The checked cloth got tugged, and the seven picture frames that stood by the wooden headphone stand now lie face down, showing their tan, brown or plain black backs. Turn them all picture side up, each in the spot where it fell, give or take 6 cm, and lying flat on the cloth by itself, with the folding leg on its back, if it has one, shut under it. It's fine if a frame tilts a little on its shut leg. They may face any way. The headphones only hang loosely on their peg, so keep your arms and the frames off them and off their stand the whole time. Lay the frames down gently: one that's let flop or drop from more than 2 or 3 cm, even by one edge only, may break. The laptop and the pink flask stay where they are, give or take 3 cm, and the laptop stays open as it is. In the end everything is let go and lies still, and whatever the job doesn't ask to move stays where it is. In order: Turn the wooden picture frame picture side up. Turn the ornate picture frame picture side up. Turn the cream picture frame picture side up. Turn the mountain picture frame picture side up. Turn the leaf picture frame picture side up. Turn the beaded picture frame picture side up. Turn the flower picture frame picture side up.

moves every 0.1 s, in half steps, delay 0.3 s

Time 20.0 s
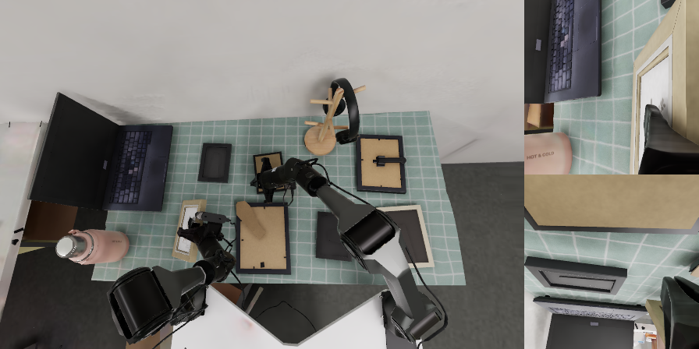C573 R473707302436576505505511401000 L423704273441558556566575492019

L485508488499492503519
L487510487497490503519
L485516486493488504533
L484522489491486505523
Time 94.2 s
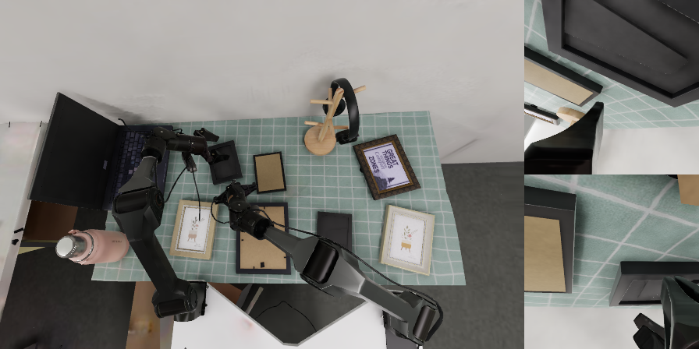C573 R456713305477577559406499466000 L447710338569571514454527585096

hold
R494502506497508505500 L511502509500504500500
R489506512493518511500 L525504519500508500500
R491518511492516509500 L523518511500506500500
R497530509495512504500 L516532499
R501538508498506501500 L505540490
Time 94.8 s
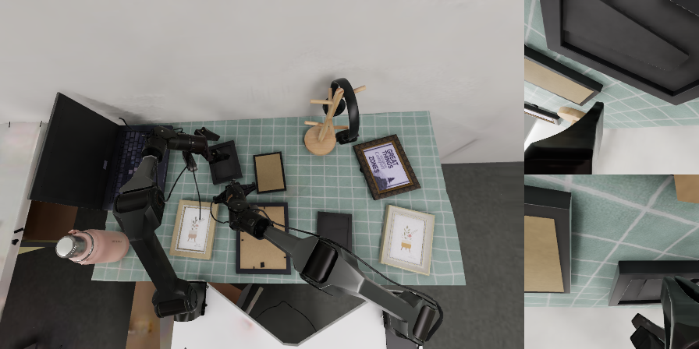C573 R454713306476577559405496468000 L448710340569571514456526586096

R501540510 L501544489
R502530512 L501538489
R501518516 L503532489
R502510518 L506522485499500498500
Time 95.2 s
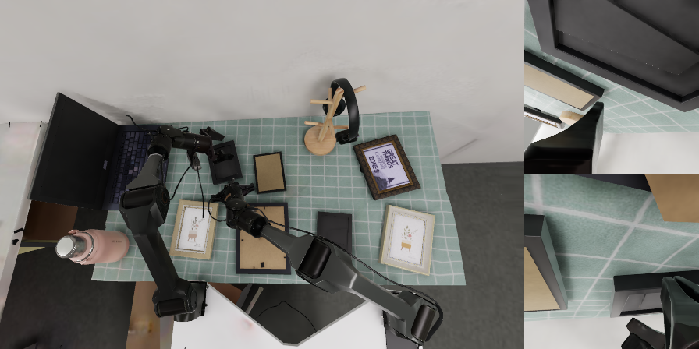C573 R453718306478578558404494472000 L450713339569571511458527586096

R504510518 L507518483497502499500
R507510515 L508514485
R508510512 L508514480
R509510510 L511514475493502498500
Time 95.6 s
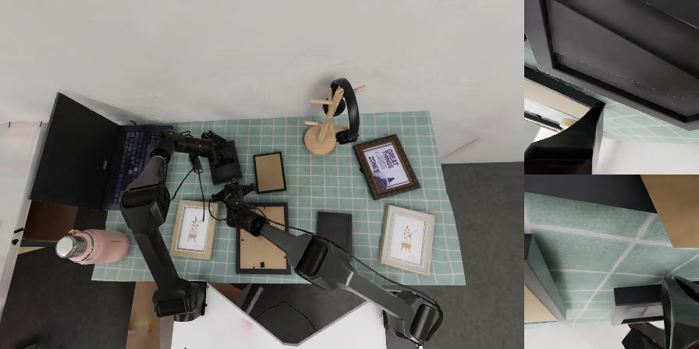C573 R452720307478578559404493473000 L451717338570571511459527587096

R511512509 L511514475493502498500
R511510509 L511508477494502500500
R511512509 L513504475494504500500
R513512508 L514500472494504500500
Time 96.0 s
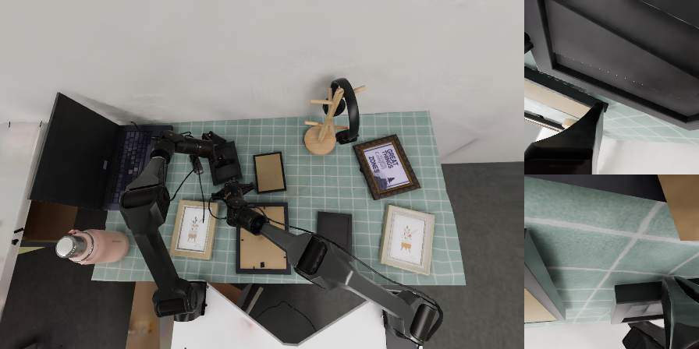C573 R452720308478578559404493473000 L451717337570571511459527587096

R513510508 L512500473493504498500
R511510509 L512502473493506498500
R511510509 L515502474492506496500
R511510509 L515500474492506496500
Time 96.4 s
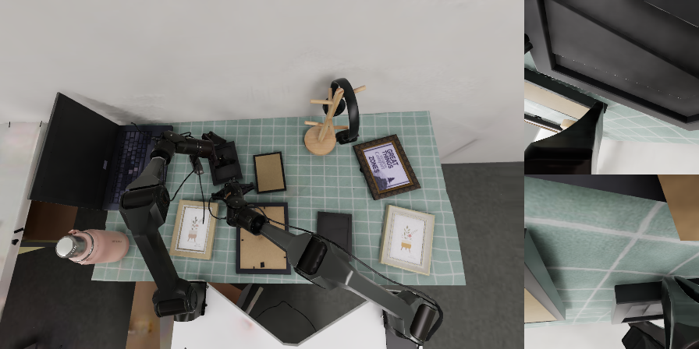C573 R452720308478578559404493473000 L451717337569571512458526587097

R511510507 L515500474492506496500
R511510507 L515500474492506496500
R511510507 L515500474492506496500
R511510507 L513502477492506496500
R511510507 L514502479492506496500
R511510507 L512504479492506496500
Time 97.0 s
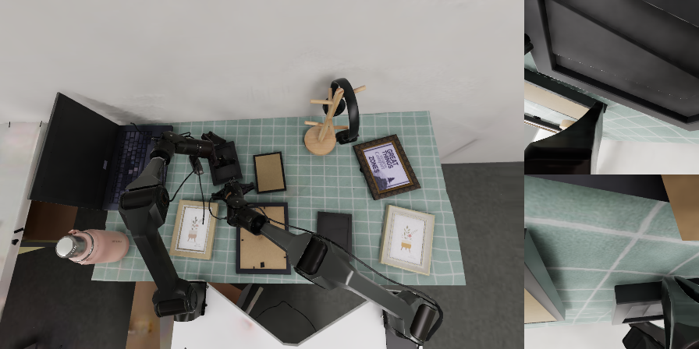C573 R452720308477578559404493472000 L451717337569572513458525587097

R511508507 L513502481492504496500
R511510507 L513502481492504496500
R511510507 L511502482495504497500
R511508509 L511502482495504497500
R511510509 L511502484494504496500
R511510507 L513504483492504496500
R511510507 L513504483492504496500
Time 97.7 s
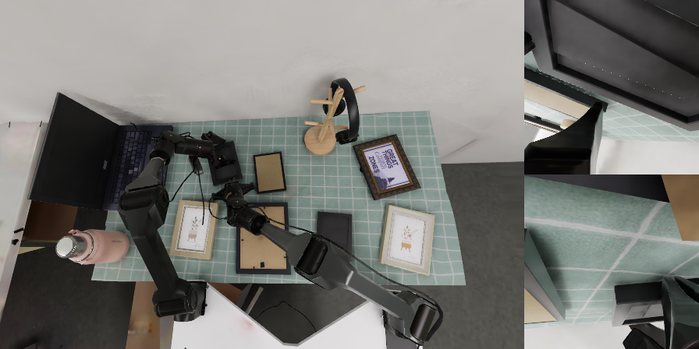C573 R452720308477578559404493472000 L451716337568572513458525587098

R511510507 L511504484492504496500
R511510507 L511504484492504496500
R511510509 L513504483492504496500
R515510512 L513502481492504496500
R516508518 L511500482495504497500
R516510516 L511492482496506499500
R516510516 L513486481498506501500
R517508513 L511476477501510502492
R517510513 L508468474506514504492
R516510511 L506458466509518508489
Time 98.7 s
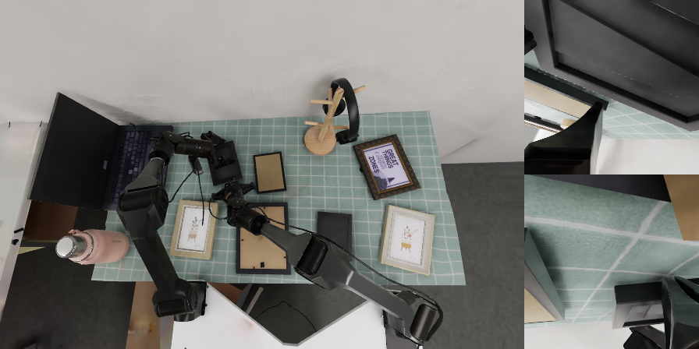C573 R452720308477578559404493472000 L451715337568572514458523588098

R518510511 L506454460509522510492
R517510507 L506452449513526513489
R518510503 L508452441515528512492
R516510499 L508458430515526512489
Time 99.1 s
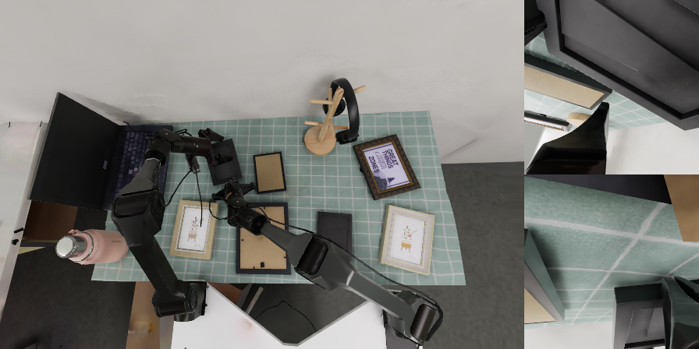C573 R452720308477578559404493471000 L450707336567573517461515591087

R515510495 L509466425515522512492
R514510491 L508478423515516514489
R511510490 L508486423518512515492
R510510491 L507496426518506515489
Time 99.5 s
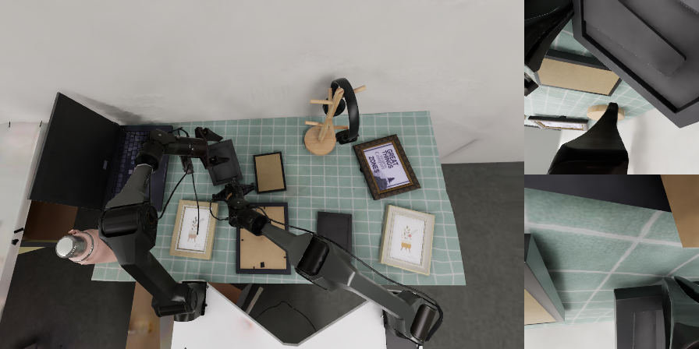C573 R452720307476577559405492471000 L452693328564574519472499596073

R508510491 L507502430520500515492
R508510491 L503510438520496515490
R508510491 L498516448518494515493
R511500475 L491524467521492518495
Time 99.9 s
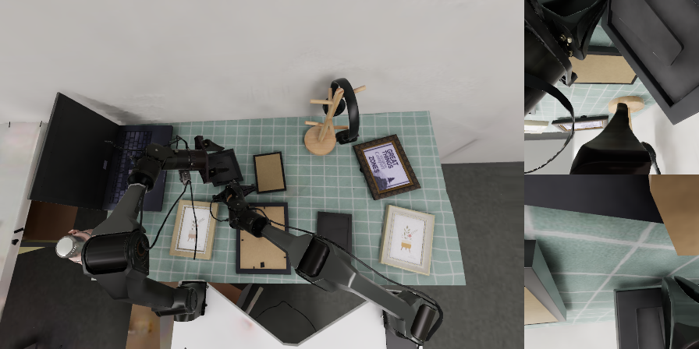C573 R453720306476577559404492472000 L455685315562575525479485597060

R516490459 L486528484524490522500
R518484446 L484530497527488523500
R511474437 L482530502527486525500
R515470451500502494500 L480530502525484525495
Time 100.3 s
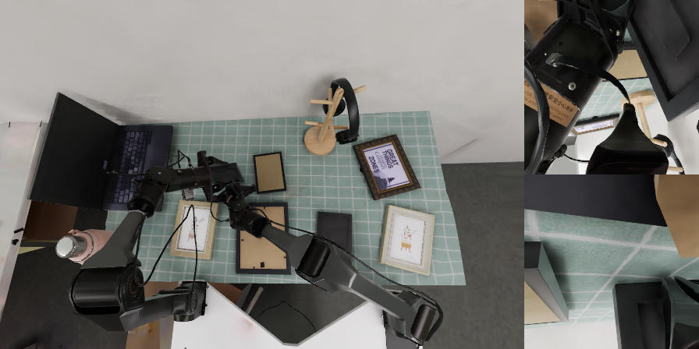C573 R455720306478577559404493473000 L458684305558575532481474595053

R523470469501502491500 L478528503523484524495
R527470485503504491500 L477526506520486521500
R528472491505504490500 L475526506515488518500
R526476496505504490500 L473524509512488517500
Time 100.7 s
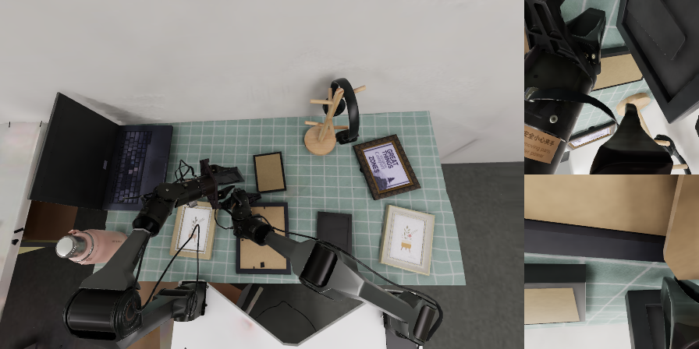C573 R459719299481579558404496474000 L459685303551574545481459589049

R520476496504504492500 L473524507509488516500
R516476497504504492500 L472524509507488515500
R515476499504504494500 L472524509507488515500
R516476499504504494500 L471526508505488515500
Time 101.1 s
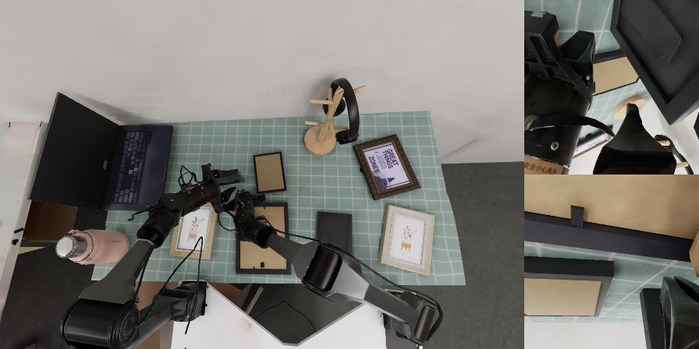C573 R464718298487580559403502475000 L460686302547572551481452586049

R516476499504504494500 L471524508505488515500
R512476498503504495500 L471524508502488514500
R506476498 L470524510502490512500
R501478497 L470524510500490513500
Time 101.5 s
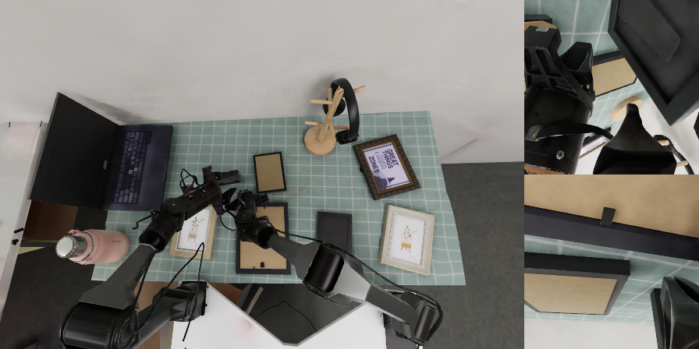C573 R467718298491580559403506477000 L460686301545571554481448584049

R499478496 L470524510500490513500
R497478497 L468524511500488513500
R497478497 L470524510499490511500
R496482495 L470524510497490511500
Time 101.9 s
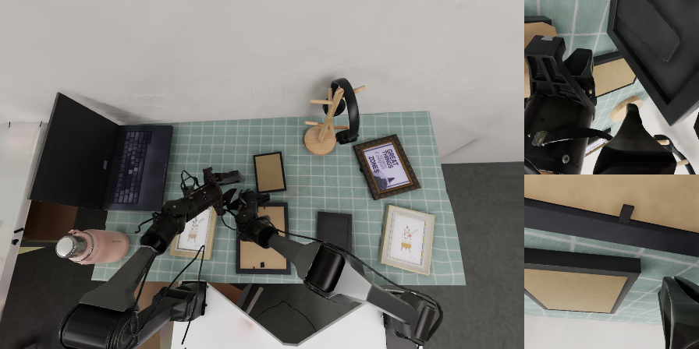C573 R468718299492580560403507478000 L460686301545571555481447583049

R494490494 L470522510497490511500
R494496496 L470522510497488511500
R494498496 L468522513497490511500
R495498497 L468522513499490511500
